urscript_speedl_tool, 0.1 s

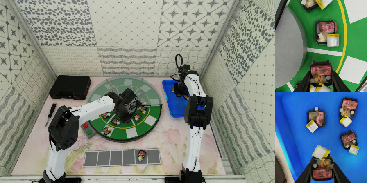R 292 801 637, 2 97 25, 100 0 -10, 36. L -54 803 445, 19 97 13, 55 1 -83, 37. Camera 874, 1 77 63, 100 -1 0

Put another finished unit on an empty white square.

speedl(in_tool([0.001, -0.002, -0.005, 0.00, 0.00, 0.00]), a=5) # right
rq_move(201) # right
speedl(in_tool([0.013, -0.001, -0.031, 0.03, 0.06, -0.01]), a=5) # left
rq_move(197) # left
